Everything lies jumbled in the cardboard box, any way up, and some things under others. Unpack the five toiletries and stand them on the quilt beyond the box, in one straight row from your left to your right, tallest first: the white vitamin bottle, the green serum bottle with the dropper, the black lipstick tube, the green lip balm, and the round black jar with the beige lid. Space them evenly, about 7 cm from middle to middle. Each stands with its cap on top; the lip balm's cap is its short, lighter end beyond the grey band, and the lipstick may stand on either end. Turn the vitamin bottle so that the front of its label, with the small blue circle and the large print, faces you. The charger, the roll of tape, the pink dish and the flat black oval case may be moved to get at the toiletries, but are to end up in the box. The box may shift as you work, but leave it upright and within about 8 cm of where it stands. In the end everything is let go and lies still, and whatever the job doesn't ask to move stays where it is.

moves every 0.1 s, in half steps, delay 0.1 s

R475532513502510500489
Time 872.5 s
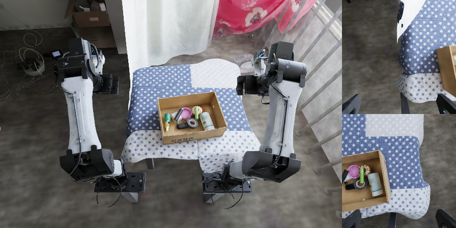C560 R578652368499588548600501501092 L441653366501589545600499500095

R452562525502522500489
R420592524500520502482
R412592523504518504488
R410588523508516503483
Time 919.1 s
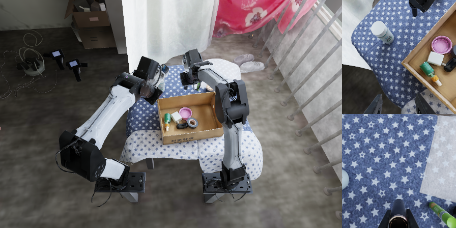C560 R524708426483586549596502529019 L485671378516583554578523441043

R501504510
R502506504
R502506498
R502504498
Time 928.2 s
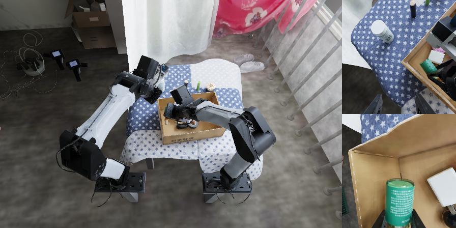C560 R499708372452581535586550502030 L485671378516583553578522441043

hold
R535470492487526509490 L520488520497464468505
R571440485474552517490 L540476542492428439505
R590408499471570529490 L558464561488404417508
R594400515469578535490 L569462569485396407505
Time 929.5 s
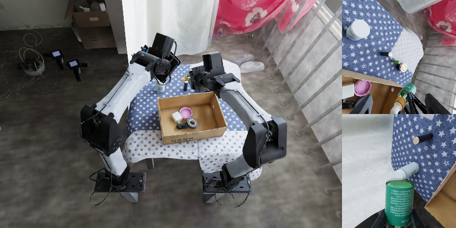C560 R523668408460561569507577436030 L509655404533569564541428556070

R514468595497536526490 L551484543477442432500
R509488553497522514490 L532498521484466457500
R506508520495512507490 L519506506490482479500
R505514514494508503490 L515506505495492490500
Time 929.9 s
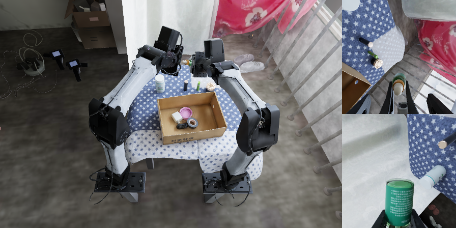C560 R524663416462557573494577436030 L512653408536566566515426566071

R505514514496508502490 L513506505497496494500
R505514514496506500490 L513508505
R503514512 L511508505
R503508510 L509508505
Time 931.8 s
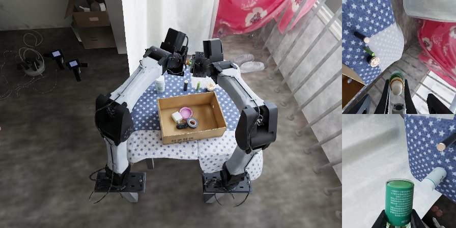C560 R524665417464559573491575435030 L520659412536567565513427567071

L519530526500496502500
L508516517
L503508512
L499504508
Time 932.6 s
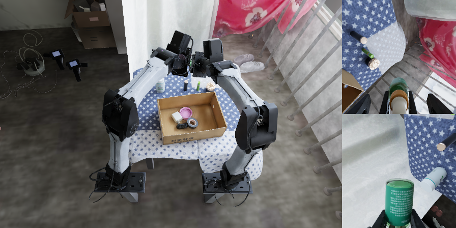C560 R524665417464559573491575435030 L522662415536566566512427567071

L498506502
L498506502
L498504500
hold
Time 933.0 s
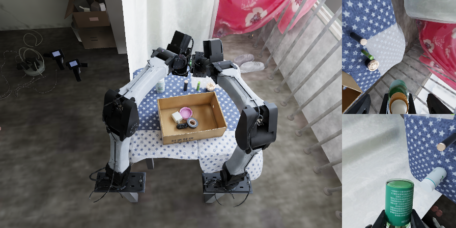C560 R524665417464559573491575435030 L522663416535567566512427567071

hold
hold
L500500500498500500460
L500500500498500500460
L500500498500500500460
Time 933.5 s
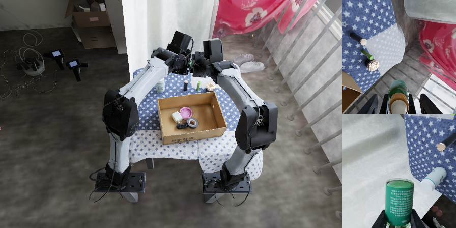C560 R524665417464559573491575435030 L522663416535567566512427567032

L500502498498500500468
L500502498498500500477
L500502498498500500481
L500502498500500500481
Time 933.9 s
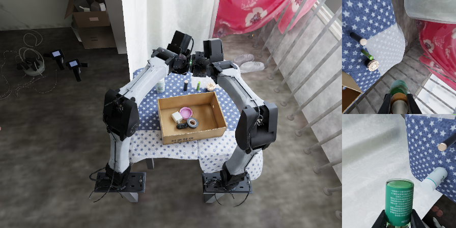C560 R524665418464558573491576435030 L522663416535567566512427568020

L500502498500500500481
R500502498498500500524
R500502498500500500524
R500502498500500500521
hold
R517498466495494490500 L477516508502512518490
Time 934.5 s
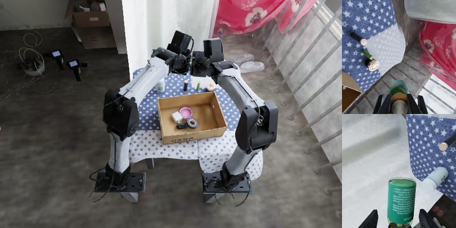C560 R524664417464557574491576436053 L522663416534567566512427568020

R534492434492486479500 L455530517504524538490
R561488405497468452500 L436558522505540570490
R578492392505452427500 L423578530506550596490
R589508387503438411500 L427586531503558608490
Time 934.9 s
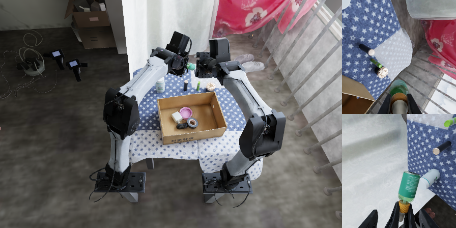C560 R534656406468560573516580442053 L515673418523576561545436563020

R593528384496430402500 L435582531499564615490
R597534384488426401500 L445580532495568611490
R597530380484422403500 L451580533491570609490
R595516380481418407500 L465586534490564598490
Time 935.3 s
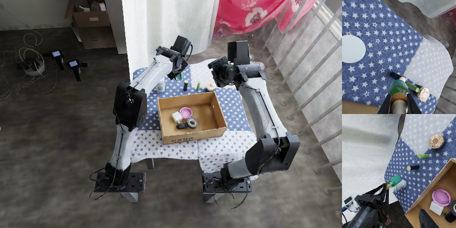C560 R549657392477572566560564452053 L509687423504583555582466546020

R593502382481416411500 L475590535488558586490
R591496384478414416500 L488590525491538555490
R591498384474414418500 L502586518495520529490
R591488406477430426500 L505548512499508512490
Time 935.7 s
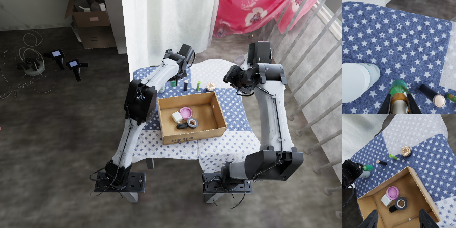C560 R566654377487582556593530478053 L507704426489586549596496528020

R591478427483444435500 L501520512505504506490
R560486452487460455500 L497502512505502506490
R529500469487474473500 L495498509505502506490
R504512480487484489500 L495496507503502506490
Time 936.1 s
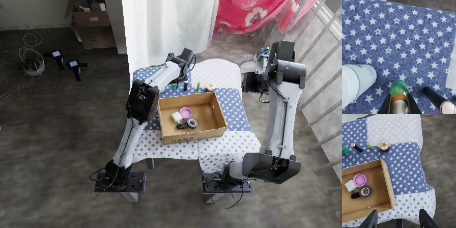C560 R579649369499585553600503497053 L508707427489586549596497527020

R499512488489490495500 L495496507503502506490
R499510492492496499500 L494498505
R497508492492498501500 L496498504
R497508494492500501500
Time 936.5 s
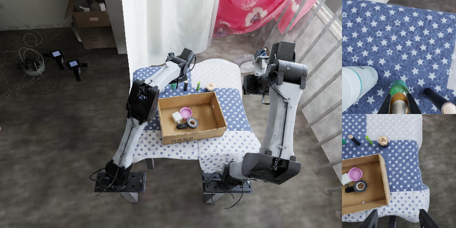C560 R578650368499587550600500501053 L507706427488586550597499526020

R500506498
R500506502
R500506504
hold
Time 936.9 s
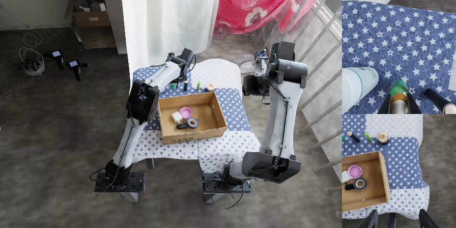C560 R579651368499588548600500501053 L507707427487585550597499526020

hold
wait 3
L500514498498500498490
L502526498494502497490
L500532500
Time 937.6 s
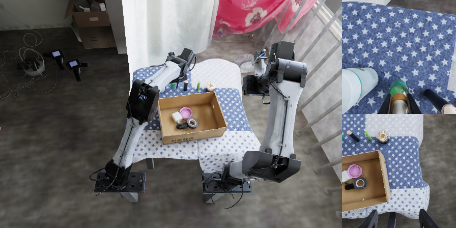C560 R578651368499588548600501501053 L508707428488585551597499526020

L500536498496500498490
L501530494
L501524492496502498490
L499520492
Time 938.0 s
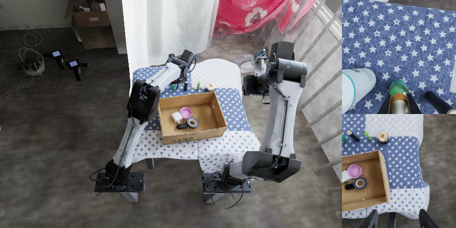C560 R578651368499588548600501501053 L508710428488586550597499526020

L502516496
L501516494
L501518490
L501518490494502499525
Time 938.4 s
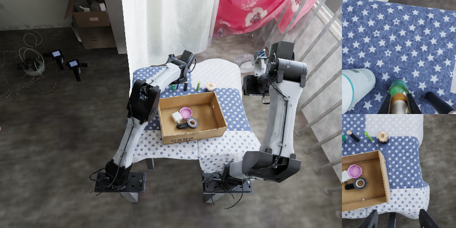C560 R578651368499588548600501501053 L508710428488585551597499526020

L499518490494500499525
L499516490494500499521
L499516490494502499500
L493490473488500503500
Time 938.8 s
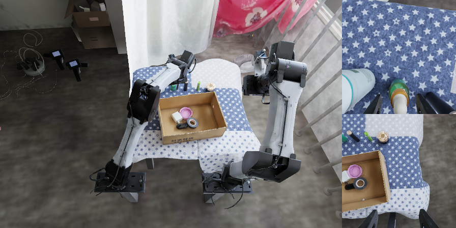C560 R578651368499588548600501501053 L508710428488585551597499525044

L488464457482500506500
L483426451484500506500
L483390455492502503500
L471372455502506498500
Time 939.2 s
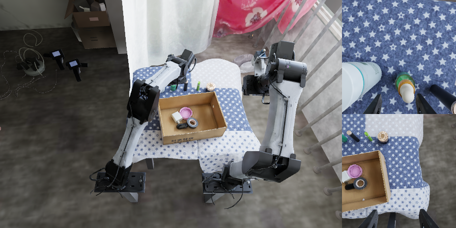C560 R578651368499588548600501501053 L506706424485588545597503525044

L459356452511512493500
L438358438515516492500
L421372430515520492500
L402398423510520495500
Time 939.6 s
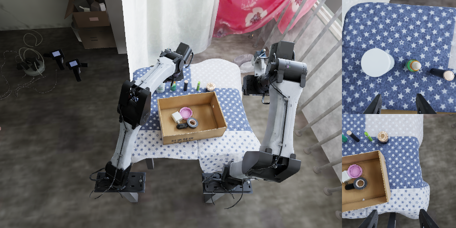C560 R578651368499588548600501501053 L498689414490587548598501519044

L395414416506520497500
L399424410502520500500
L402426401500522500500
L404426399500524500500
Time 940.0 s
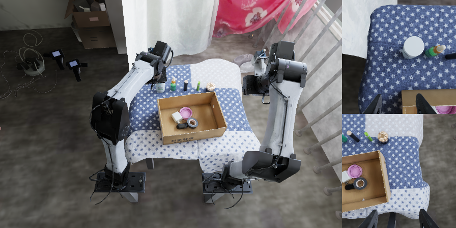C560 R578651368499588548600501501053 L480678400493586550599501513044

L403430391496524502500
L404436385492526501500
L410442380488528501500
L413448374480530496500
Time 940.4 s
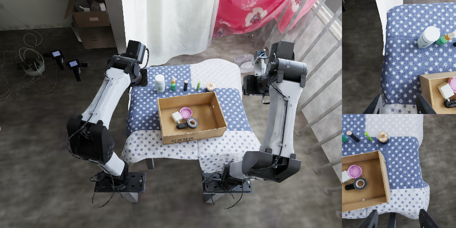C560 R578651368499588548600501501053 L460665384497586550600501505044

L420452365473532493500
L410438388483518494500
L403418411500506496500
L440436440504506498500
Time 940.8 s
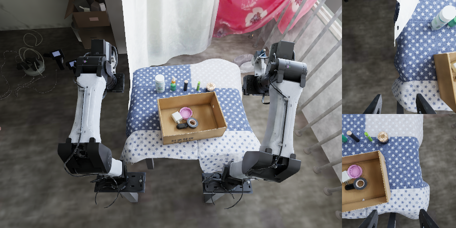C560 R578651368499588548600501501053 L441656371497589545600500506044

L484460459504510498500
L520486474500514498500
L522490482500512496500
L517488486502508496500
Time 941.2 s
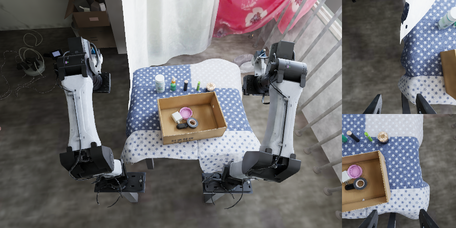C560 R578651368499588548600501501053 L439654368498590544600501503044

L513488487504506496500
L511486491504504498500
L507486493
L504490496
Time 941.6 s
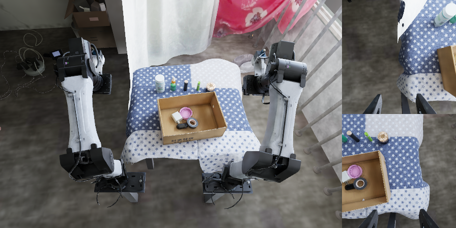C560 R578651368499588548600501501053 L440652366500589545600499500044

hold
hold
hold
hold
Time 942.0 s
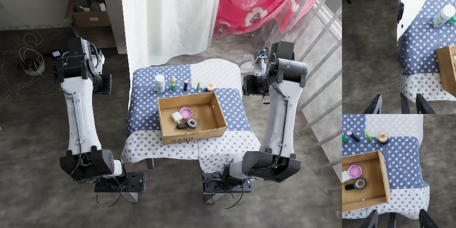C560 R578651368499588548600501501053 L441652366501589545600499500044

hold
hold
hold
hold
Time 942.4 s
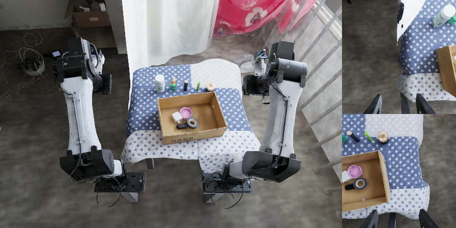C560 R578651368499588548600501501053 L441652366501589545600499500044

hold
hold
hold
hold
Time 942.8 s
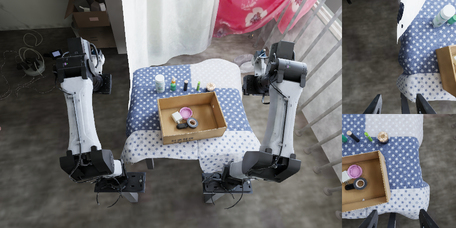C560 R578651368499588548600501501053 L441652366501589545600499500044

hold
hold
hold
hold
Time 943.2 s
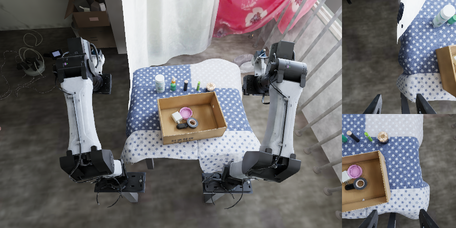C560 R578651368499588548600501501053 L441652366501589545600499500044

done
